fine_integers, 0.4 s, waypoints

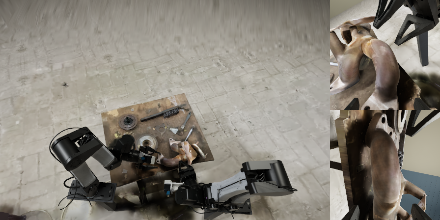R 127 -96 60, 85 37 -36, 32 18 93, 64. L 155 26 54, 5 -92 -38, -92 11 -39, 66. Camera -190 -24 977, 57 3 -82, 7 -100 2
12698,-9631,6049,11525,18414,12235,6417,15501,2585,5359,12511,-18348,12719,6581

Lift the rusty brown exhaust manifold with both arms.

14787,-8543,5169,11522,18465,12328,6336,15757,-89,4345,12544,-18326,12717,6506
